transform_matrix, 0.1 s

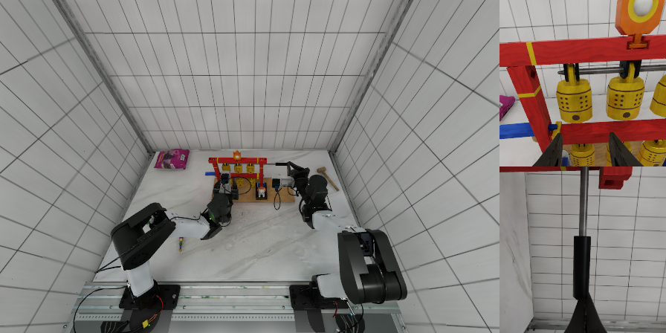R 439 -228 230, 95 31 0, 0 1 100, 0. L 410 37 167, 100 -4 -2, -4 -100 -4, 47. Camera -47 -62 794, 64 1 -77, 0 -100 -1
right matrix: -0.309 -0.003 0.951 0.439 0.951 0.012 0.309 -0.228 -0.013 1.000 -0.001 0.230; gripper: 0.000
left matrix: 0.016 -0.040 0.999 0.410 -0.036 -0.999 -0.039 0.037 0.999 -0.036 -0.017 0.167; gripper: 0.047

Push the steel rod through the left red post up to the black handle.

right matrix: -0.319 0.000 0.948 0.439 0.948 0.010 0.319 -0.220 -0.009 1.000 -0.003 0.229
left matrix: -0.004 -0.030 1.000 0.390 -0.012 -0.999 -0.030 0.040 1.000 -0.012 0.003 0.173; gripper: 0.046
